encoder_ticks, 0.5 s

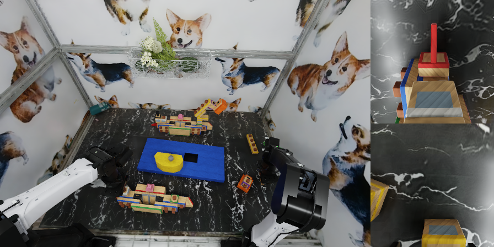R joints -21 99 60 -44 13 72, 285 -449 32, 2 -27 -96, -100 1 -3, 53. L joints -27 78 56 -69 -1 -113, 184 206 101, 0 1 -100, 100 -7 0, 31. Camera -49 -51 803, 65 0 -76, 2 -100 2
1812,3177,2728,1552,2200,2863,53,1736,2932,2686,1265,2041,759,31

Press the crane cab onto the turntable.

1806,3191,2715,1557,2200,2857,54,1736,2932,2686,1265,2041,759,0
